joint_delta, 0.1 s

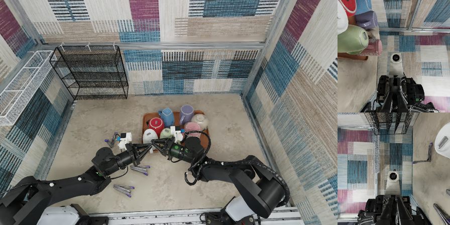R joints 37 85 28 56 -27 89, 276 3 202, 43 90 -2, -1 -2 -100, 7. L joints -38 76 21 54 22 -89, 256 23 202, 49 -87 -2, 1 -2 100, 8. Camera -123 -58 883, 64 -1 -77, -3 -100 -2

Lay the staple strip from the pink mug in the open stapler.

R500500500500500500512 L500498501498500500497
